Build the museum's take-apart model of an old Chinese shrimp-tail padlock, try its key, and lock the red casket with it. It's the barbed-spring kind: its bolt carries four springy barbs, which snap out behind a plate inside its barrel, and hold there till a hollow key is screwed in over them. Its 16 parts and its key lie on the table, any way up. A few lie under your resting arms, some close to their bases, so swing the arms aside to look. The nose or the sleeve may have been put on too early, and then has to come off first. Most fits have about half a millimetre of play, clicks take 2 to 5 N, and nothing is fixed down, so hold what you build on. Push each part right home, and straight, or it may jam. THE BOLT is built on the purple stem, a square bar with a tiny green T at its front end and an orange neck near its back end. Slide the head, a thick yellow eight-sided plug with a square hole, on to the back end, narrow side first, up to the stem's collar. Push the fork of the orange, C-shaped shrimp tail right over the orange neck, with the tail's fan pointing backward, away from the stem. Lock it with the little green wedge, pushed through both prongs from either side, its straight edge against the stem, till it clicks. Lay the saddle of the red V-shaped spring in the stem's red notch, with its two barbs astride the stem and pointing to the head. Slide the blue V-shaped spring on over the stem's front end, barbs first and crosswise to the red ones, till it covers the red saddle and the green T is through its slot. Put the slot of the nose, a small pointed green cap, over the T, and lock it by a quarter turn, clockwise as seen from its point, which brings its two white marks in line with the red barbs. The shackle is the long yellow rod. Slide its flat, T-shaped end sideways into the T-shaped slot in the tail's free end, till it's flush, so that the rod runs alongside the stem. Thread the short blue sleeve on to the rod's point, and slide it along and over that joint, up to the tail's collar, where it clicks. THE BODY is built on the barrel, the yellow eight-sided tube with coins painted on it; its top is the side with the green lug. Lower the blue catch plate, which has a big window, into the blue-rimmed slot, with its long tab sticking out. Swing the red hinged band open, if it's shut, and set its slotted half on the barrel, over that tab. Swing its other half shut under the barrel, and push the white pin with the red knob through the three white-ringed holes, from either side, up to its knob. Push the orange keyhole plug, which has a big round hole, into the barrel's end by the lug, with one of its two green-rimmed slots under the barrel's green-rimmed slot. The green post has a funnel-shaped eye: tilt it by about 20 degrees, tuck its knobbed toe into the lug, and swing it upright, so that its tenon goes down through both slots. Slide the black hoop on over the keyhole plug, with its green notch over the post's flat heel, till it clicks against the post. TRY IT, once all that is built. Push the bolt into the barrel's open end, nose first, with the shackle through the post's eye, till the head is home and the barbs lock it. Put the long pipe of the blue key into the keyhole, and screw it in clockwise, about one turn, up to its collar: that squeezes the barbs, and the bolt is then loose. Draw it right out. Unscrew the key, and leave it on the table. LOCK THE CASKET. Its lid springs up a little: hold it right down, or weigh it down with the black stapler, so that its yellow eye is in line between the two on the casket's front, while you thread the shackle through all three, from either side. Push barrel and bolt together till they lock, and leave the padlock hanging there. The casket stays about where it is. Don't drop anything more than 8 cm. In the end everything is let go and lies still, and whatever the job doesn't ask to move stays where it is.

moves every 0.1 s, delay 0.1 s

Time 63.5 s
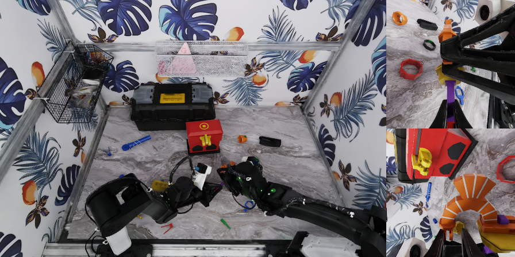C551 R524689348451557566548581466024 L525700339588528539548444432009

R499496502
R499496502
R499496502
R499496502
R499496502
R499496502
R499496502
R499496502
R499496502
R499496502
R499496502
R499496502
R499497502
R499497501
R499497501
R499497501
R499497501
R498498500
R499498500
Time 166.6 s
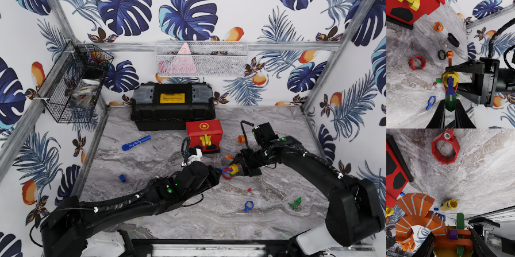C551 R536690350438578506525526407041 L521676343565549558561421500014

hold
L501501499
L502501500
L502502500
L502502500
L501501499
R498500499 L501501498
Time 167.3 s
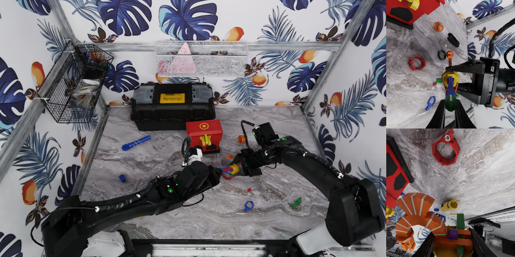C551 R537690351439579506524526407041 L521676343565549558561421500014

L501501499
hold
hold
L501501499
L501502500
L501502500
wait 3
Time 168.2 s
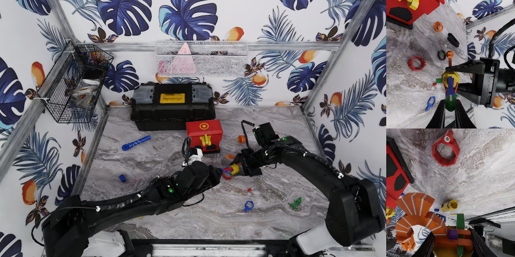C551 R537690351439579506524526407041 L522676343565549558561421499014

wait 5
L500501500510508505490
L500502500520515509490
L500502498528521513490
R498499499 L500502497532525514490
R498497498 L500500496534527516490
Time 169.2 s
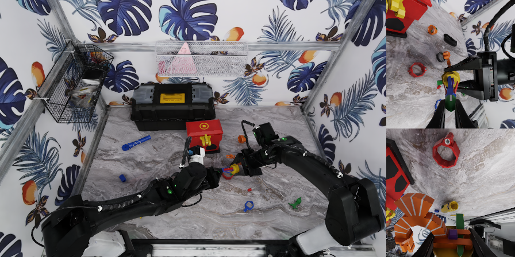C551 R537691351439579507524526406041 L522677344568545558566428478014

R497497498 L500499496535527516490
R497497498 L500499496535527517490
R498497498 L500499496536528517490
R498497498 L500499495536528517490
